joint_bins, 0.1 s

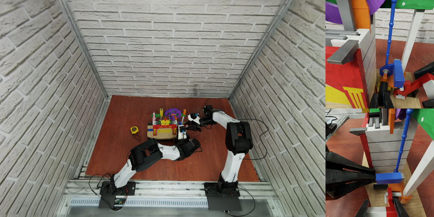R joints 5 116 80 -52 -65 -86, 364 -121 119, -6 90 -42, 100 5 -3, 34. L joints -66 125 74 14 -71 -37, 339 -64 106, 97 15 -20, 16 -99 2, 8. Camera -107 56 915, 62 -1 -79, 1 -100 2

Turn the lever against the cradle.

128 129 129 127 128 127 84 128 128 128 128 128 128 22
